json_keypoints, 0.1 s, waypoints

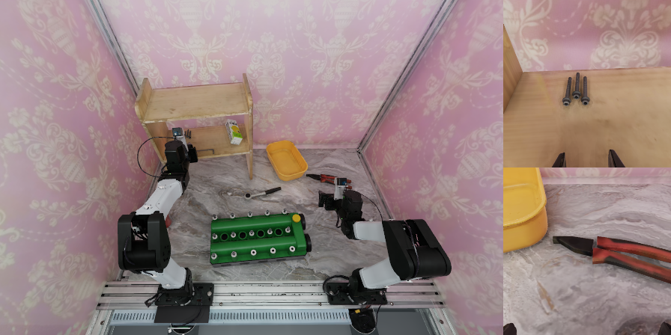R 380 -289 89, 90 3 -44, 2 -100 -2, 95. L 501 340 268, 95 13 -27, 14 -99 0, 30. Camera -122 66 885, 63 0 -77, 0 -100 0
{"right": {"points": [272.1, -292.9, 141.6, 378.4, -231.9, 89.9, 381.2, -346.6, 87.6]}, "left": {"points": [386.9, 324.5, 300.7, 504.7, 315.7, 268.1, 497.9, 365.0, 268.2]}}

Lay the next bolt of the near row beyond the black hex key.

{"right": {"points": [272.1, -292.9, 141.7, 378.5, -231.8, 90.1, 381.2, -346.6, 87.7]}, "left": {"points": [296.4, 307.1, 291.0, 403.2, 278.4, 238.0, 405.0, 328.3, 238.2]}}
